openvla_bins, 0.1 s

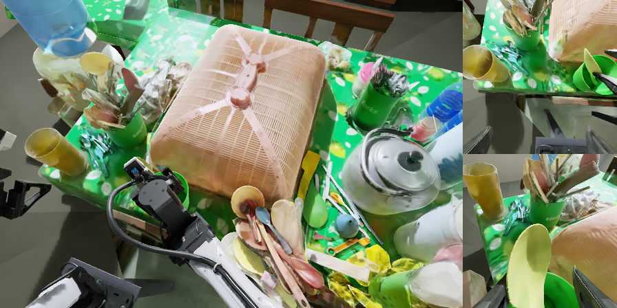R -211 57 631, -56 -47 69, 76 -63 18, 61. L -406 53 483, 20 -9 98, 94 30 -16, 92. Camera 768, 0 -46 -89

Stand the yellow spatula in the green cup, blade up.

140 120 119 126 130 135 177 128 128 128 128 128 128 255
